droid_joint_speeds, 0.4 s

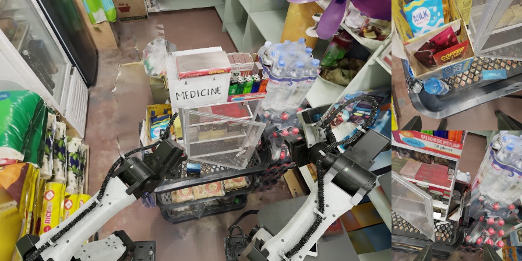R joints -48 63 89 -73 -50 -50, 244 -307 385, 86 19 -48, 30 -94 15, 51. L joints -45 68 69 -59 -22 -31, 247 73 239, 61 -8 -79, -14 -99 -1, 73. Camera -84 -4 901, 57 -3 -82, -4 -100 1

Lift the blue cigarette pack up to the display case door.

[-0.03, -0.18, -0.16, 0.27, -0.34, 0.03, 0.47, -0.22, 0.18, -0.20, 0.35, -0.13, -0.12, 0.23]
